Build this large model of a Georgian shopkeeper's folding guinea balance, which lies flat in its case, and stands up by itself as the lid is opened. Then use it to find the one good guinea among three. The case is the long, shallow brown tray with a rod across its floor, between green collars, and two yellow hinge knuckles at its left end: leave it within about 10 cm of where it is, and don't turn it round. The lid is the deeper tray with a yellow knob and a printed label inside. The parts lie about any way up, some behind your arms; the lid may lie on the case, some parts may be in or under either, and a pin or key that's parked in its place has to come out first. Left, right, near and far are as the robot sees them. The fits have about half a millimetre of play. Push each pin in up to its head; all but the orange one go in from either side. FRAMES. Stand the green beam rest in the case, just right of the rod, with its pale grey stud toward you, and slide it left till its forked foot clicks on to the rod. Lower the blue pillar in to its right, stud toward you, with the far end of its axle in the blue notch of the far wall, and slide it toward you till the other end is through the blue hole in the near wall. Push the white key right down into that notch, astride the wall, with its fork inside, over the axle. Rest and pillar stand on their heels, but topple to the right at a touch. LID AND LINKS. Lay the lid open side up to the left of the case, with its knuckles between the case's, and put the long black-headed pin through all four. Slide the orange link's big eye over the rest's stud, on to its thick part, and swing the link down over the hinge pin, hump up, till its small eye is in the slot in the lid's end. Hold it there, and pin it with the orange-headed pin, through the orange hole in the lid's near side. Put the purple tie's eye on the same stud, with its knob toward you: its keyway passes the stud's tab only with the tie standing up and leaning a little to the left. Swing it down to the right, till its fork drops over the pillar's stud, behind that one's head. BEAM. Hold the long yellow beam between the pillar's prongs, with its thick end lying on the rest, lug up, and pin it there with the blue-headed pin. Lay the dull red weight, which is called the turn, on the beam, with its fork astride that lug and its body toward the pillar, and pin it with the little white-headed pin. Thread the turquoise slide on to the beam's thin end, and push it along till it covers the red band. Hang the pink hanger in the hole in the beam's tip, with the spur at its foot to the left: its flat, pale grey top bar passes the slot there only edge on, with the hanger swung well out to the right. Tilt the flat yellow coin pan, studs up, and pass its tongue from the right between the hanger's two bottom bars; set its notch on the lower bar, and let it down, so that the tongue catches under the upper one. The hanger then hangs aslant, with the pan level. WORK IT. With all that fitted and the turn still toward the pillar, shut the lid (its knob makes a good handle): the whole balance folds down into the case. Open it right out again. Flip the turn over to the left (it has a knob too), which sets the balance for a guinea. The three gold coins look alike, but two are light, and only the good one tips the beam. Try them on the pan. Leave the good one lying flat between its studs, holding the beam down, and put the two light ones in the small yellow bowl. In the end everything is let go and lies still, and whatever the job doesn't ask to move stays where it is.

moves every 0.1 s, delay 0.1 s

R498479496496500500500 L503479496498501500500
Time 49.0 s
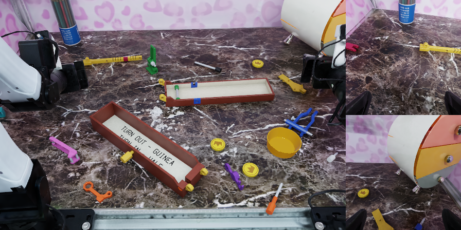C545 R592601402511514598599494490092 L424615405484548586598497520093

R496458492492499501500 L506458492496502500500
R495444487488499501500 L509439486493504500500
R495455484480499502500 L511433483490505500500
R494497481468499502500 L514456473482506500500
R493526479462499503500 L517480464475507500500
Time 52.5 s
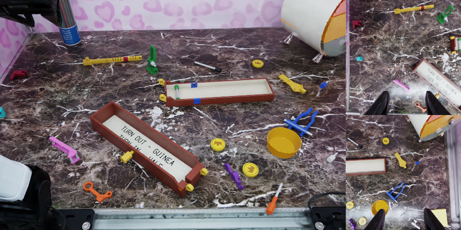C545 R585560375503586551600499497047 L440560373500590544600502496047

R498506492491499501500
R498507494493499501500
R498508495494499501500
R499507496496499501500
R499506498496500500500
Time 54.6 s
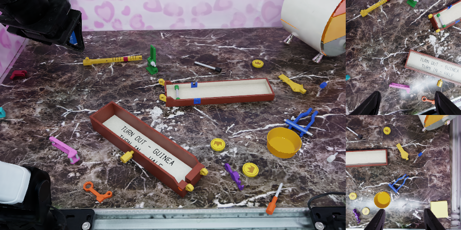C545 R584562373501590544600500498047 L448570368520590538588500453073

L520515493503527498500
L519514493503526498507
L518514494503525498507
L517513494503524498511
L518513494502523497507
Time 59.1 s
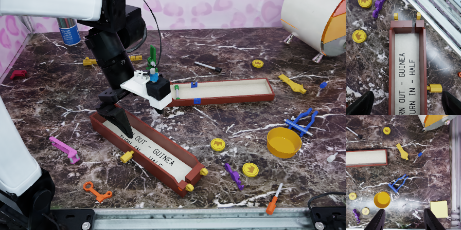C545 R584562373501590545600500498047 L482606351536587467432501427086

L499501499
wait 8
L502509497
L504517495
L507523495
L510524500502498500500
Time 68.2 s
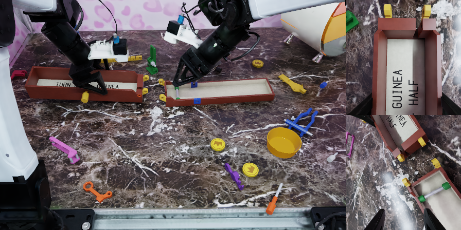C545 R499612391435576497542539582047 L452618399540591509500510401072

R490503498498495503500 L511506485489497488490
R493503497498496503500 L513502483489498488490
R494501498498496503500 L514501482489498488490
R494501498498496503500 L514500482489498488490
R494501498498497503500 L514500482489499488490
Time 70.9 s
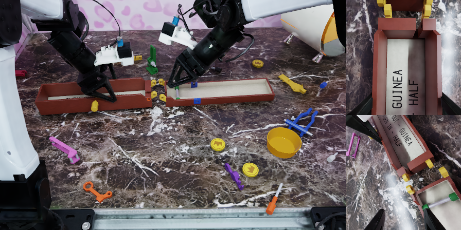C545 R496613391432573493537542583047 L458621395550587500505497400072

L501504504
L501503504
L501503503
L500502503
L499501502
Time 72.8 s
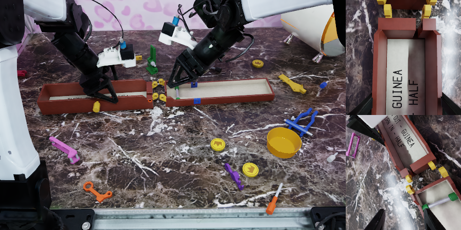C545 R496613391432573493537542583047 L459623395548588500505497400072

L507500502
L506500502
L506500502
L507500502
L508500502
L509500502
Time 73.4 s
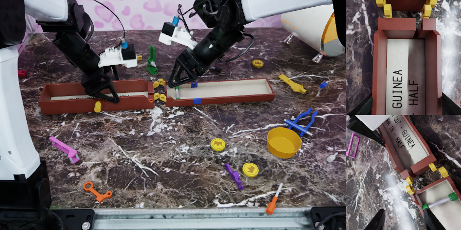C545 R496613391432573493537542583047 L460623395548588500505497400072

L510500502
L508500502
L506500502
L504500501
L504500501
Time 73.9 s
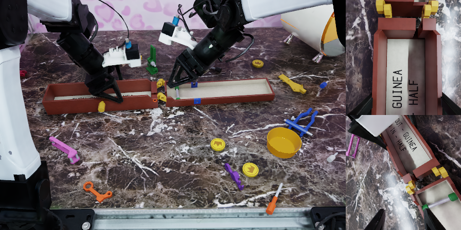C545 R496613391432573493537542583047 L462623396548588500505497400072

L503500501
L503500502
L502500502
L502500501
L502500501
L502500501
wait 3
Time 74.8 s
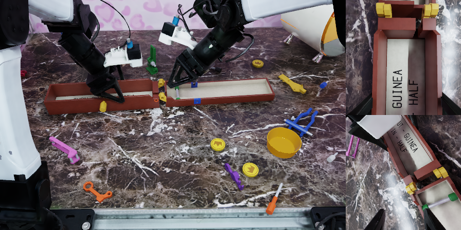C545 R496613391432573493537542583047 L463623396549587500505497400072

hold
hold
L501499501
hold
L502499500
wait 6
L498500500
L497500501
L497500501
L497500501
L497500501500500500518
L497500501500500500518
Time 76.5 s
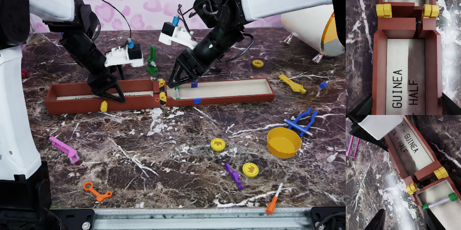C545 R496613391432573493537542583047 L463623396549587500505497400072

L498500500500500500517
hold
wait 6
R511502511501501496494 L497497499
R521505521502502492494 L495493499
R530507529504503489500 L493489500
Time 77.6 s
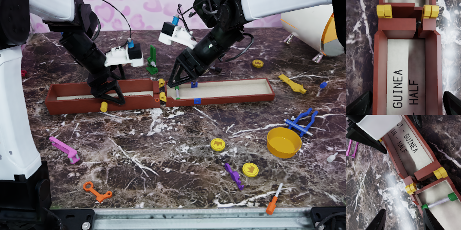C545 R497612393434574494538541583041 L463622396549587499504497400089

R538511533504504486493 L491482501
R541513532504503485493 L491477500
R533512523503502487500 L492478499
R533512521503501486493 L493468497
R535512523503501485493 L494458497
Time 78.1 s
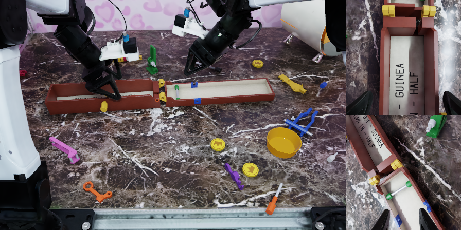C545 R509615406445583502549531582032 L460618396548587498504495400089

R531509522503501487500 L495456498
R534510523503501487500 L496452497
R538512524503502486500 L497452494
R538511526503502485500 L498453493
R531510519502501488500 L498461493
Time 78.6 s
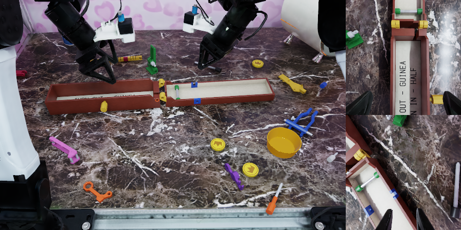C545 R520618417457590508555518581028 L460604398548587499504497400089

R527509514501501489500 L498473491
R524508511501500490500 L498483491
R522507512501500491500 L498488493
R520507510501500492500 L498488496
R520506508500500493500 L498488498
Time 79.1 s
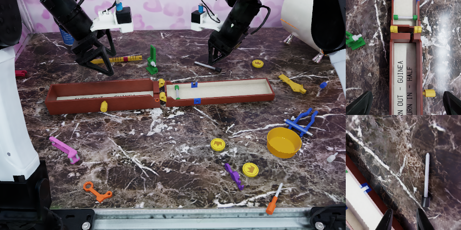C545 R527619423467593512558510581028 L459600397548587497504494400089

R518506506500500494500 L498488498
R515505506500500494500 L499489499
R514505505500500495500 L500492499
R513505505500500495500 L500496500
R514505505499500495500
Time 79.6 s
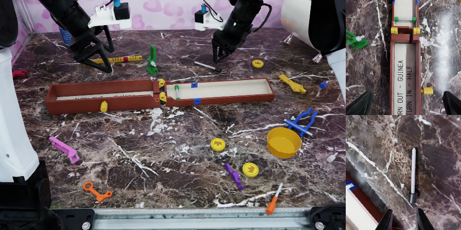C545 R530620426471595514559506580028 L459597396548587499504497400089

R512504503499500496500
R510504501499500497500
R509504498
R507503498
R507503498
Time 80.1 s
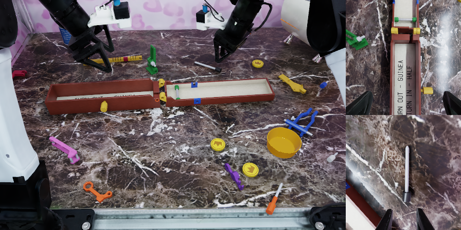C545 R532621428473595514560505580028 L459597396548587500504497400089

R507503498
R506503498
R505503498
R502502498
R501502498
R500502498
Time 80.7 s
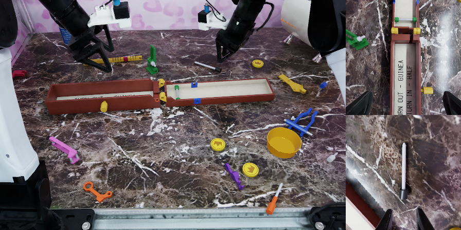C545 R533621428474596514559504580028 L459597396548587500504497400089

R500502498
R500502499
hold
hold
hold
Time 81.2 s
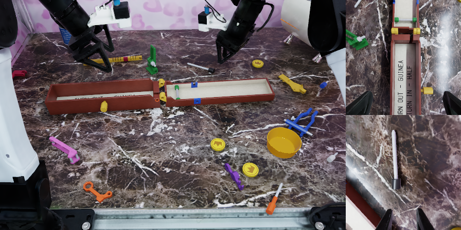C545 R534621427475596513559505580028 L459597396549587500504497400089

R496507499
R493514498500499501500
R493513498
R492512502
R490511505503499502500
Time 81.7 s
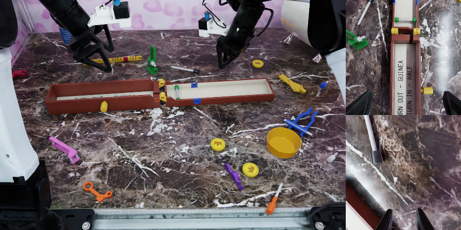C545 R534625426475596511559506580028 L459597396549587500504497400089

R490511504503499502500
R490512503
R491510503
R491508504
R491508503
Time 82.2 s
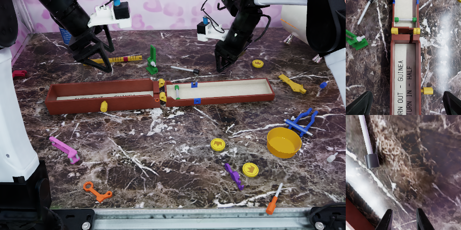C545 R533629427475596513559505581028 L459597396549587499504497400089

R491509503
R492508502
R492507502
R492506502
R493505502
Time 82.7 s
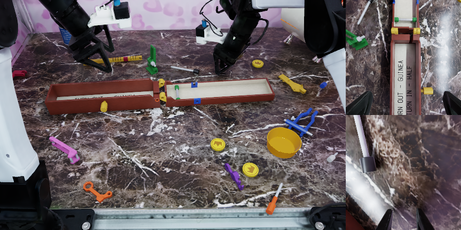C545 R532631427475596513559505581028 L459597396549587499504497400089

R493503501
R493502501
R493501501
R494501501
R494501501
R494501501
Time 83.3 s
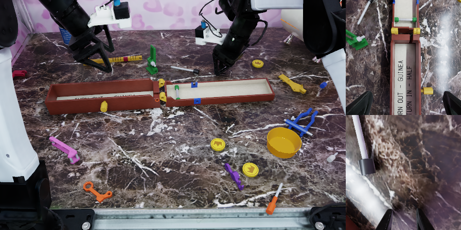C545 R532632427474596513558504581028 L459597396549587499504497400089

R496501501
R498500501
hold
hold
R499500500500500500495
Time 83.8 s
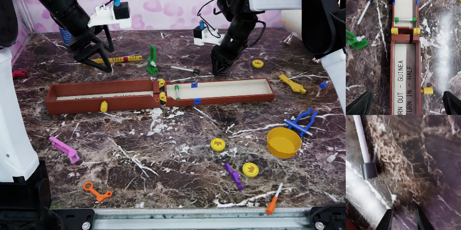C545 R531632427474596513558504581028 L459597396549587499504497400089

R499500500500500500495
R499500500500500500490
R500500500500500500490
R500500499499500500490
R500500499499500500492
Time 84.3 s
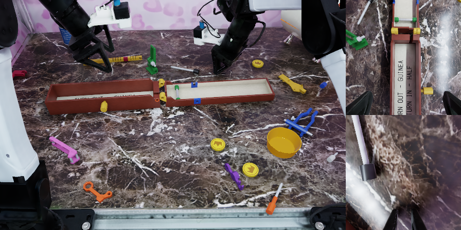C545 R531632428474596514559504581013 L459597396549587499504497400089

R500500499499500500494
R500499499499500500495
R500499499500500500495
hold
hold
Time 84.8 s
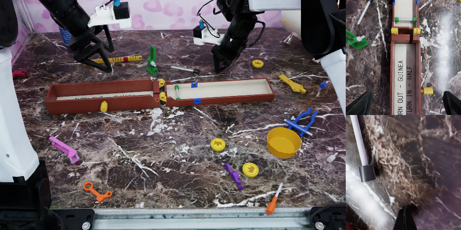C545 R531632428474595514559504581000 L459597396549587499504497400089

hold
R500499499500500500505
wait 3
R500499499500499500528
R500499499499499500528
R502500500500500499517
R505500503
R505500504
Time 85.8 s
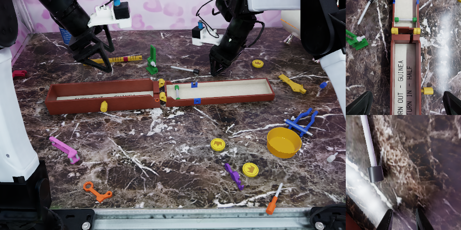C545 R529632427472595512558506581027 L459597396549587499504497400089

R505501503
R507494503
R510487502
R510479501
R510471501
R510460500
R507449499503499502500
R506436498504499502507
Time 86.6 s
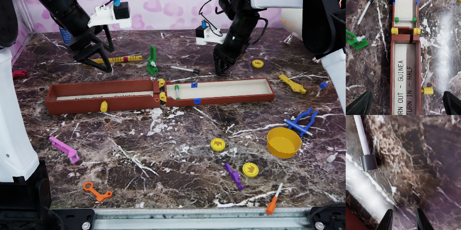C545 R533629426476597510560507580027 L459597396549587499504497400089

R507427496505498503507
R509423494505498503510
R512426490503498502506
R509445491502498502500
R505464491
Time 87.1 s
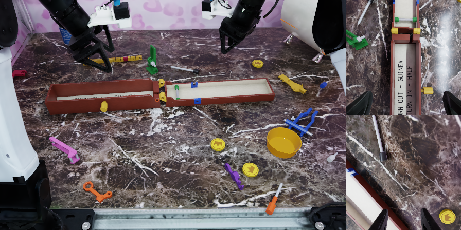C545 R536608427475596515560503580039 L459597396549587499504497400089

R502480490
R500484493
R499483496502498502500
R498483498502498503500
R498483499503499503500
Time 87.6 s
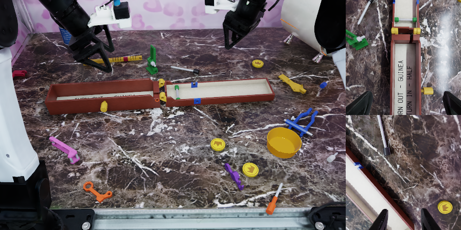C545 R537606424476596512559505581039 L459597396549587499504497400089

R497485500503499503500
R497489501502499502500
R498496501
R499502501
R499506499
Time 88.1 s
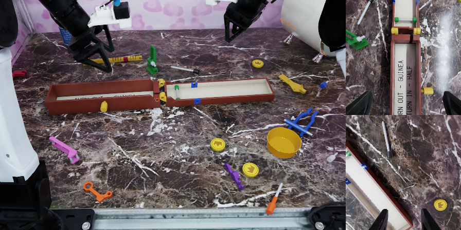C545 R537601425473595515558503581039 L459597396549587499504497400089

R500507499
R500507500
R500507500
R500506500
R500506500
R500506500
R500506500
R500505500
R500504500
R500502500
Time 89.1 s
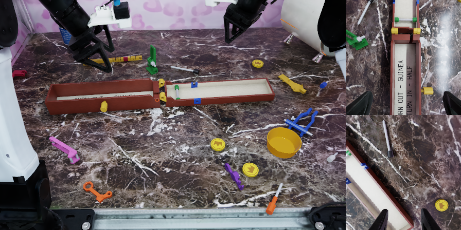C545 R537602424474596514558504581039 L459597396549587499504497400089

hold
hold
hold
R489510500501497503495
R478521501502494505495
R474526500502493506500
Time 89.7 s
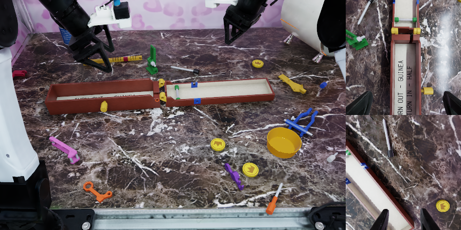C545 R536606424473596512558506582035 L459597396549587499504497400089

R468524503504491508500
R465521506506490509500
R467521506506491509500
R476517505504493506500
R479515504504494506495
